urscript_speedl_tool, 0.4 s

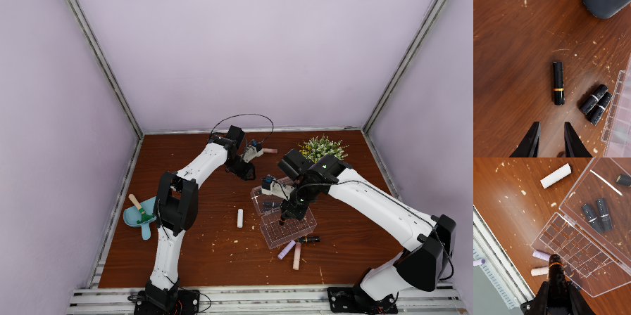R 137 691 330, -27 96 0, 49 14 86, 18. L 37 776 529, 51 86 7, 62 -31 -72, 26. Camera 868, -2 78 63, 100 2 0

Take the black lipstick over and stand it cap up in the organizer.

speedl(in_tool([-0.003, -0.020, 0.037, -0.12, -0.07, -0.01]), a=5) # right
rq_move(255) # right
speedl(in_tool([0.017, -0.006, 0.054, -0.01, -0.10, -0.07]), a=5) # left
rq_move(183) # left
